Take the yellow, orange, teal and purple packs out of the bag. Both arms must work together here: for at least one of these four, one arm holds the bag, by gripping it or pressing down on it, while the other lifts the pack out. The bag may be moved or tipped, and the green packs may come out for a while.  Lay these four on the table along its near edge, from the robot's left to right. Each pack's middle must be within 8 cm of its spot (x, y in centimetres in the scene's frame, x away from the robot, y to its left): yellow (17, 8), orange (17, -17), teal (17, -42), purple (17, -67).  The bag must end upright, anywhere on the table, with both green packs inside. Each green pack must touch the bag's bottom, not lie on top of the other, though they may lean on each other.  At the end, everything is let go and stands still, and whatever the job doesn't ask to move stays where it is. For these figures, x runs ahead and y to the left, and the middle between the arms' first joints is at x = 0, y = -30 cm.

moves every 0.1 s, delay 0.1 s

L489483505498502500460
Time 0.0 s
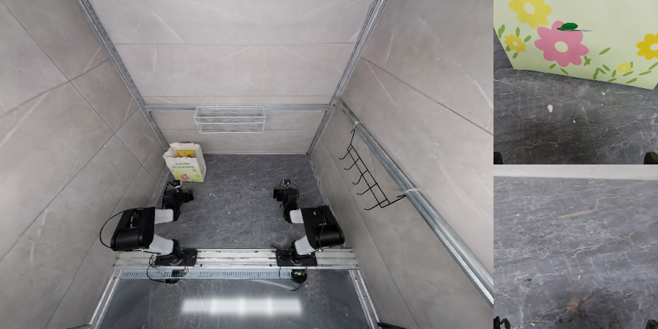C551 R557710369508544589600497493092 L395713367489552585599499513092

L478465510496504500460
L468446516495506500468
L468436518495508501488
L474446512491511500493
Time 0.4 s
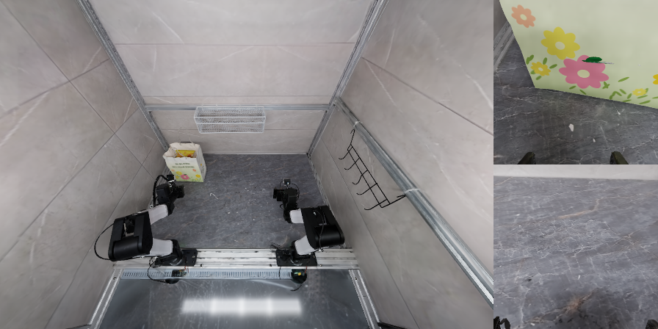C551 R557710369508544589600497493092 L387701371489552584599499514045

L478459505487512499500
L478462504486512498500
L478461506486512498500
L482464511486511498500
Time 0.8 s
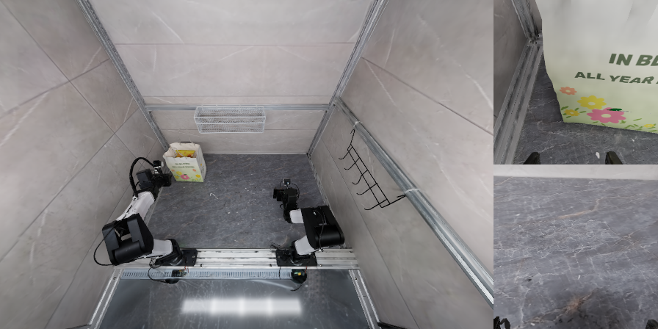C551 R557710369508544589600497493092 L375682378494556582600501507042

L485467514486510498500
L492472521487509497500
L496476527488507497500
L501483531489505497500
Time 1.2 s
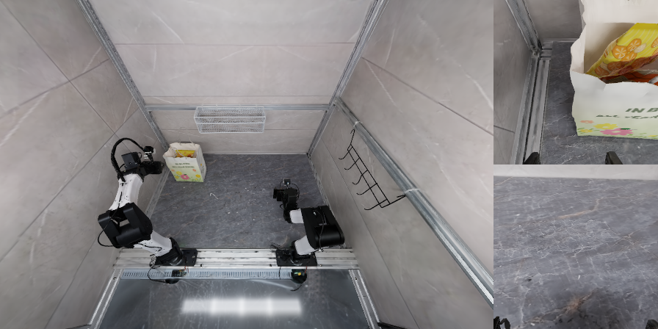C551 R557710369508544589600497493092 L368668387499563577600501500042

L506488531490504498500
L509492528491503498500
L508496517493501499500
L504497513494500499500
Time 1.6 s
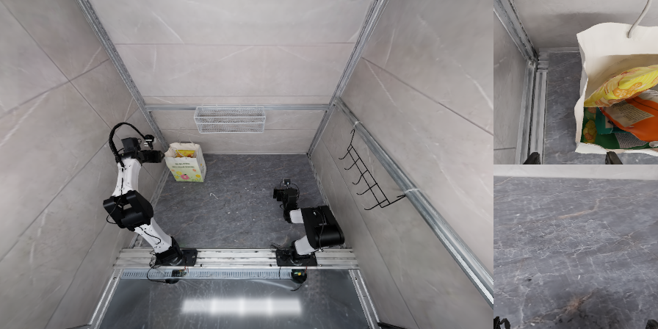C551 R557710369508544589600497493092 L368662399503568573600500496042

L503496511494499499500
L502494515496499499500
L503496513496499499500
L504499508496499499500
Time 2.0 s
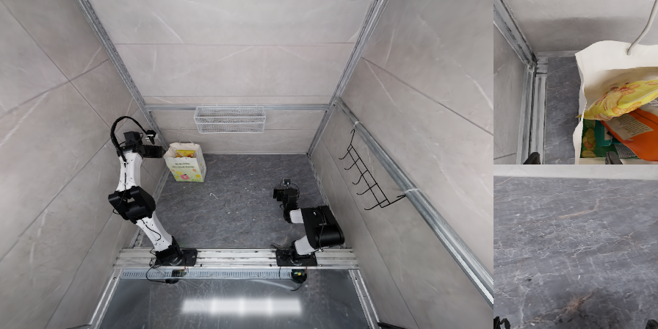C551 R557710369508544589600497493092 L368660404503570571600500496042

L502499507496499499500
L502498506497499500500
L502497507
L503498507
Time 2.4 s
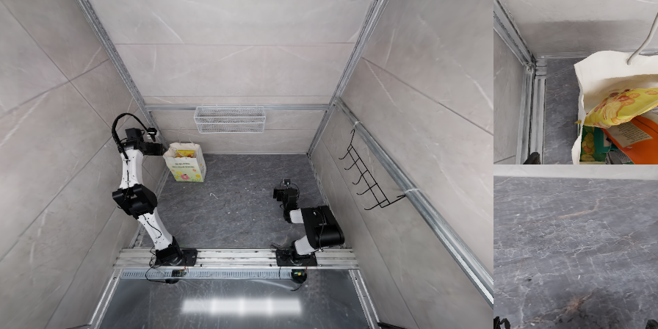C551 R557710369508544589600497493092 L369659407503572570600500496042

L503498507
L502500504
L502501501
L501501499
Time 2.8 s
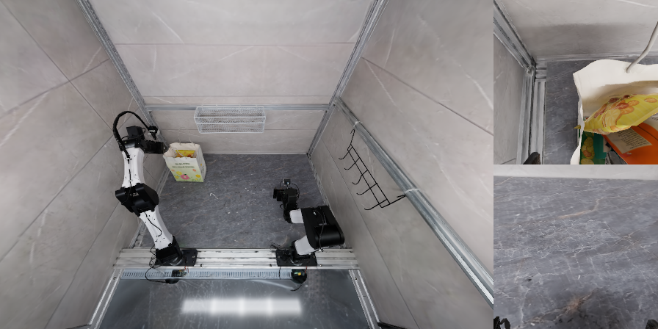C551 R557710369508544589600497493092 L369658409503572569600500496042

hold
hold
hold
hold
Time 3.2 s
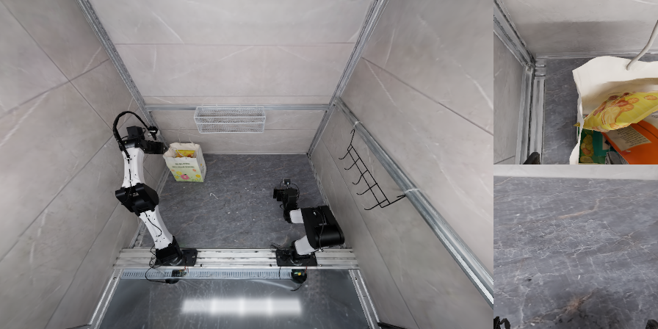C551 R557710369508544589600497493092 L369658409503573569600500496042

hold
hold
hold
hold
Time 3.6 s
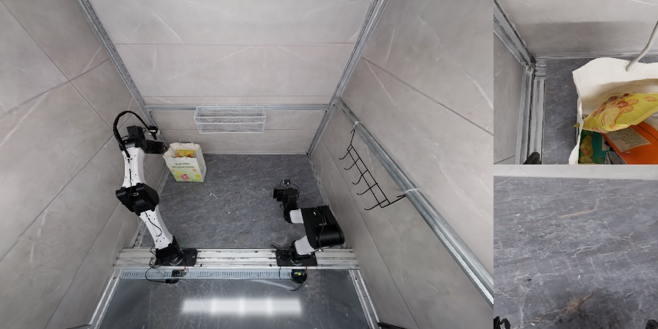C551 R557710369508544589600497493092 L369658409503573568600499496042

hold
hold
L502510511499500500500
L503520522
L504526527498500500500
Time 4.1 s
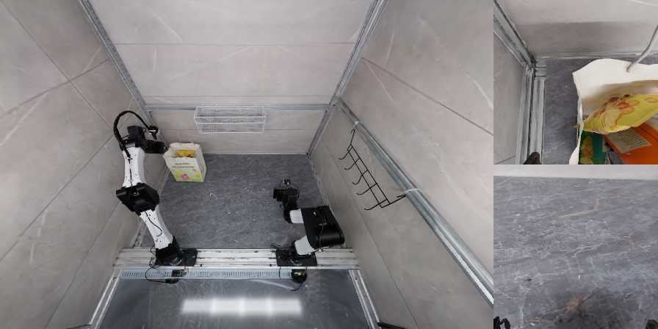C551 R557710369508544589600497493092 L370659411503573568600500497042

L503531525497500499500
L500527521498500500500
L498521516498499501500
L498517514
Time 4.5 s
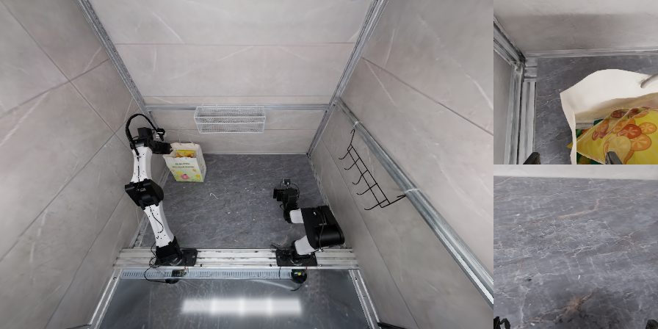C551 R557710369508544589600497493092 L371670418504576565600498496042

L499512511
L499511508500500501500
L498507506500500500460
L497506505500500500460
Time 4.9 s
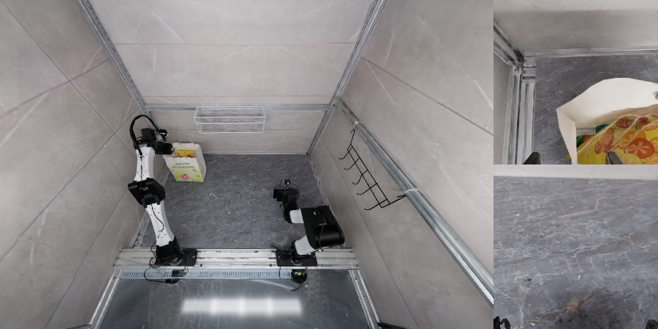C551 R557710369508544589600497493092 L371674421503577564600499496031

L498504503500500500480
L500502502
L500502502
L500502502
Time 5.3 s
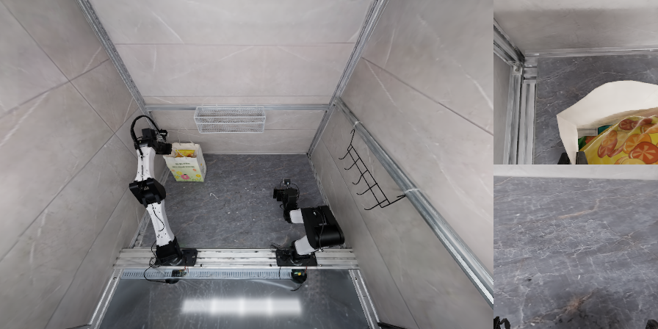C551 R557710369508544589600497493092 L371675421503577563600500496003

L503490493500501500497
L506479483500502501497
L508473479499502502497
L514465469499504503497
